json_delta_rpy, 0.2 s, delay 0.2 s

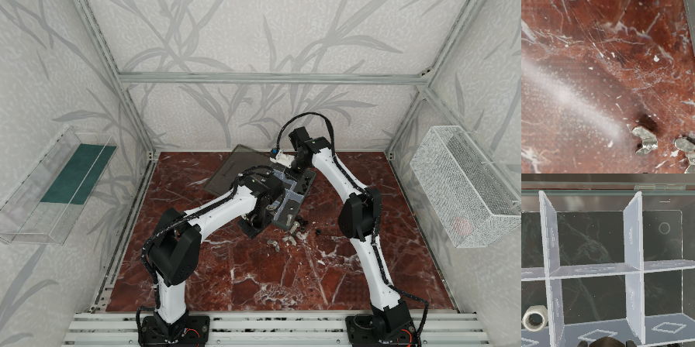R 517 -61 105, 30 26 -92, 86 -48 14, 20. L 270 68 104, 3 0 -100, 68 -74 2, 38. Camera -117 51 886, 63 0 -77, 0 -100 0

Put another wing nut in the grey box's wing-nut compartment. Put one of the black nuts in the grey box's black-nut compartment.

{"right": {"position": {"x": -0.5, "y": 0.1, "z": -0.8}, "grip": 0.07}, "left": {"grip": 0.42}}
